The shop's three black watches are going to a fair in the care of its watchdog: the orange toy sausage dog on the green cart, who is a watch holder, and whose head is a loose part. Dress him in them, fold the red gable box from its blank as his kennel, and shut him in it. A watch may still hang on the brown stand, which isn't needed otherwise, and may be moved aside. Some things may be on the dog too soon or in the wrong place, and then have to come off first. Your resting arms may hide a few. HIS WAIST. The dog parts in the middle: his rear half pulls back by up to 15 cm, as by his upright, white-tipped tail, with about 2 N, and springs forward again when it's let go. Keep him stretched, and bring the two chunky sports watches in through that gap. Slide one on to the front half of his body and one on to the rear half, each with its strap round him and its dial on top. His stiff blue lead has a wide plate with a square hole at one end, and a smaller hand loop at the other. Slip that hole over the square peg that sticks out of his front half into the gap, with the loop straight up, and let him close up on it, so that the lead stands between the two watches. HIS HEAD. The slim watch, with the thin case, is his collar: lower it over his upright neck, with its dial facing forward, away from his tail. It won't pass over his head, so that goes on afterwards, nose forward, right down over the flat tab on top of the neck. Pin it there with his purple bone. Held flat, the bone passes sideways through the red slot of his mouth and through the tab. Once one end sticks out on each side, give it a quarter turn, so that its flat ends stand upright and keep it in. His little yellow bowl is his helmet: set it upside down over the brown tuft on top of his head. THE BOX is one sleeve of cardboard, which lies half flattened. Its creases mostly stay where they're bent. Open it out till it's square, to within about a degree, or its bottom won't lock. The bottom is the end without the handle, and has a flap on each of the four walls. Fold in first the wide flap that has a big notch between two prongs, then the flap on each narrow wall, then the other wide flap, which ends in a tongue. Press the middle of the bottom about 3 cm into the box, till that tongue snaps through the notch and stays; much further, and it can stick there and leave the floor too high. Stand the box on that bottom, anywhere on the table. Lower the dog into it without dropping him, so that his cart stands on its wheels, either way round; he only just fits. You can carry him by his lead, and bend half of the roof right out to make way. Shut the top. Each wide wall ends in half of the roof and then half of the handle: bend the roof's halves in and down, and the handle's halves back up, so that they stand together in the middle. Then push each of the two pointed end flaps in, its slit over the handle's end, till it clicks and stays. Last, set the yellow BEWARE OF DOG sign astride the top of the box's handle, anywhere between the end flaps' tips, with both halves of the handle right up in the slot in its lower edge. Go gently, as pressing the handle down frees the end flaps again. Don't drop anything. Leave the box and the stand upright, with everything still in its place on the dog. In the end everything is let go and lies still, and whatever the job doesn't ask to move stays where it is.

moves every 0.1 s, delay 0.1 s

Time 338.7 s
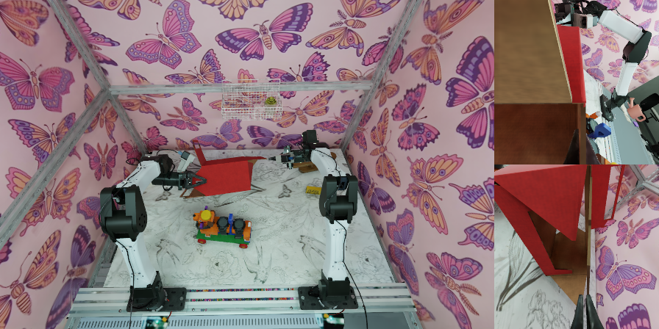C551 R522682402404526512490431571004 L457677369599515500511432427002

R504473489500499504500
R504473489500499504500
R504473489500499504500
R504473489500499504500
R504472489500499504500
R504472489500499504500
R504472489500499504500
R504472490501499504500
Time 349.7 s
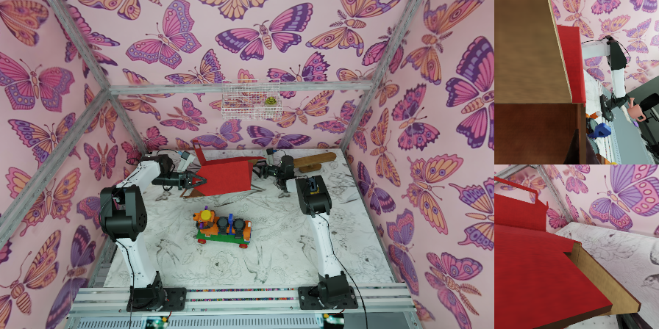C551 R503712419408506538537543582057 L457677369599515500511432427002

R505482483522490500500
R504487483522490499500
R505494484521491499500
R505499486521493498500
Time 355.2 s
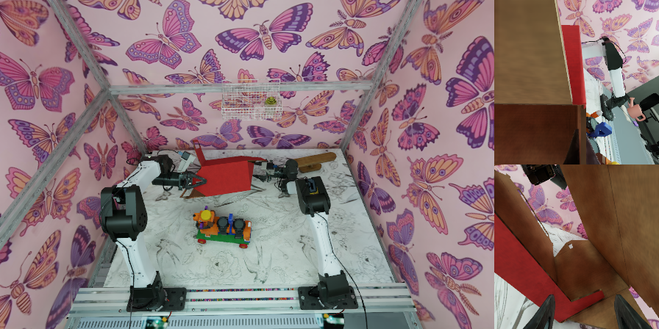C551 R501706407401493511513457589057 L457678369599516500511432428002

L500498500
L500498500
L500498500
L500498500
L500498500
L499498500
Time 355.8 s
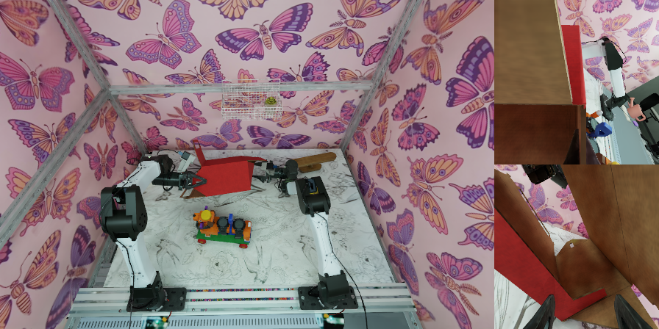C551 R501707407401493511513458590057 L457678369599516500511432428002

R500498500 L499498500
R500498500 L499498500
R503497501504502498460 L500498500
R507497501508504496460 L500498500
R511494503514507492469 L500498500
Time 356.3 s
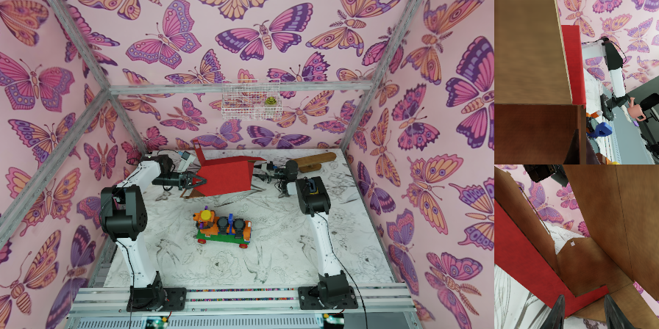C551 R502710406401495512513459590018 L457678369599516500511432428002

R514484506520509490489 L500498500
R516478509525511488500 L500498500
R516480509527511487500 L500498500
R516487508526511487500 L499498500
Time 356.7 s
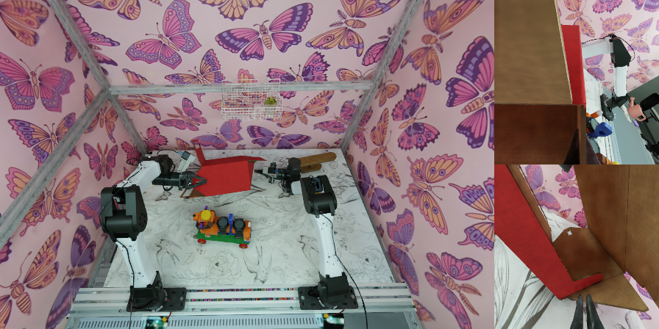C551 R507707407402503521516442580004 L457678369599516500511432428002

R516494507524511486500 L499498500
R513497512523512486500 L500498500
R511496517524512486500 L500498500
R506497526525511486500 L500498500
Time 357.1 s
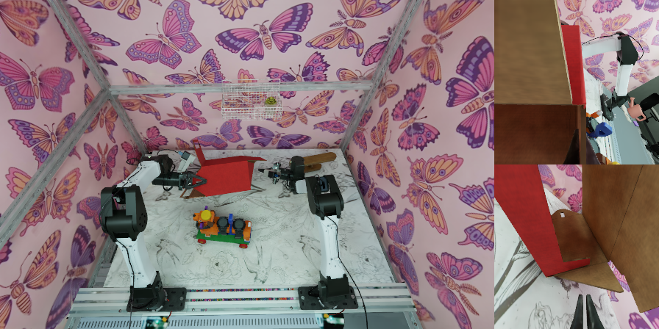C551 R512709409406510534515425564004 L457678369599516500511432428002

R504499531524511486500 L499498500
R501495526519508490500 L500498500
R495498525515505493500 L500498500
R491506521510503496500 L500498500
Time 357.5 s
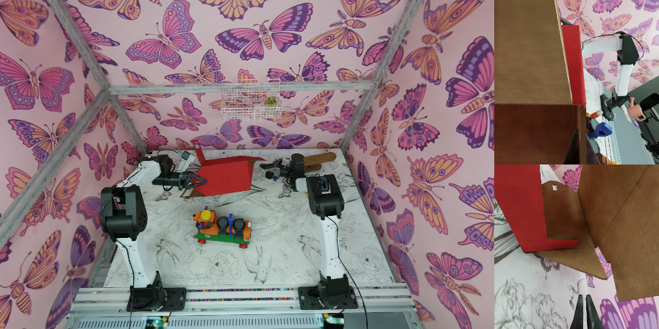C551 R514708417411513544511413547004 L457678369599516500511432428002

R491509517507502497500 L499498500
R487509511503500499500 L499498500
R483505508502498500500 L500498500
R482501509502497501500 L500498500
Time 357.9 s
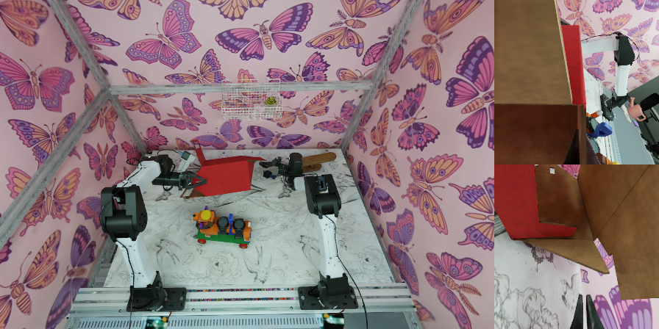C551 R512710421412513546509410543004 L457678369599516500511432428002

R484501507501497502500 L500498500
R486503505500497502500 L499498500
R487505505499497502500 L500498500
R486504505499497502500 L500498500
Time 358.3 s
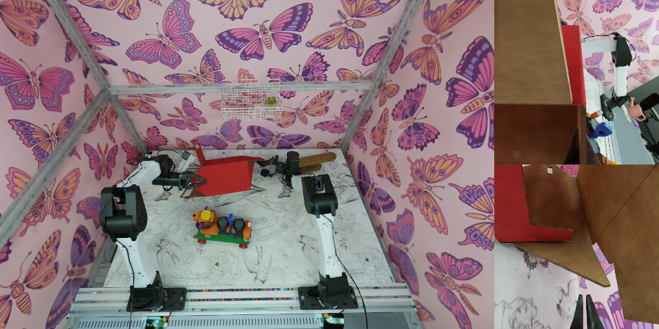C551 R509710423412512545509409542004 L457678369599516500511432428002

R485503504499497503500 L500498500
R487502501498497502500 L499498500
R489502500498498502500 L499498500
R492501500499498502500 L500498500
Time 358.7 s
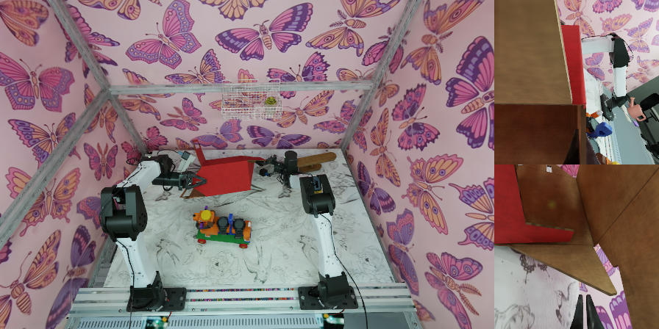C551 R508711424411511544509410542004 L457678369599516500511432428002

R493500500 L500498500
R493500500 L500498500
R493500500 L499498500
R493500500 L500498500
R493500500 L500498500
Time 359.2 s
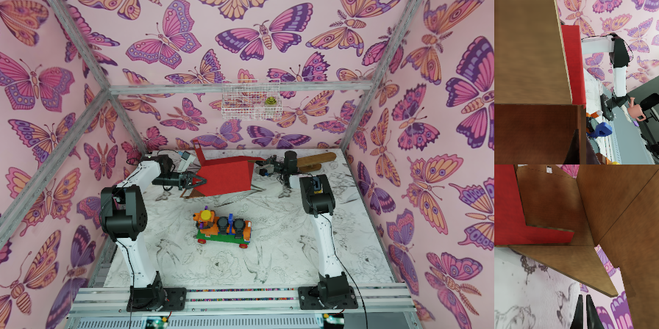C551 R507711425411511544510410543004 L457678369599516500511432428002

R493500500 L500498500
R495499499 L499498500
R497498499 L499498500
R499497500 L500498500
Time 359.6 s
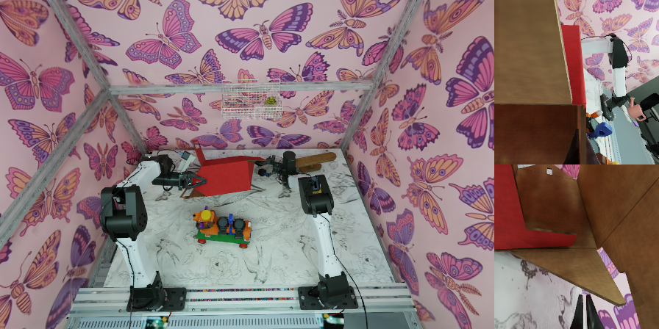C551 R506712425411511544510411544004 L457678369599516500511432428002

R499498500 L500498500
R499498500 L500498500
L500498500
L500498500
L500498500
L499498500
L499498500
L499498500
